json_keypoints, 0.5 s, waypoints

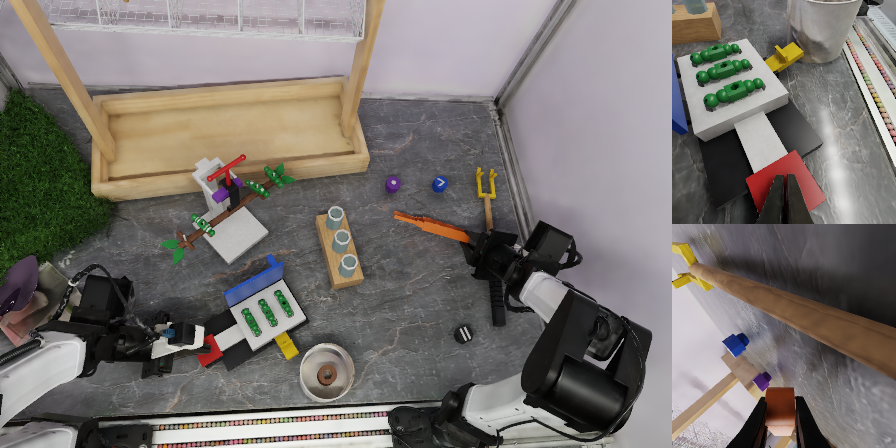R 355 -402 44, 73 25 -64, -69 25 -68, 20. L 154 129 36, -2 -85 -52, -100 2 0, 0. Camera 5 -6 865, 42 -13 -90, -6 -99 11
{"right": {"points": [267.4, -432.1, 120.7, 368.2, -407.0, 57.4, 341.0, -397.2, 30.4]}, "left": {"points": [155.9, 231.5, 98.2, 144.1, 129.3, 35.6, 164.1, 128.9, 35.7]}}

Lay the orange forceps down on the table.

{"right": {"points": [265.3, -432.4, 108.7, 359.2, -405.3, 38.4, 345.5, -400.1, 24.9]}, "left": {"points": [155.1, 232.4, 96.8, 144.1, 131.6, 31.9, 164.0, 131.4, 31.9]}}
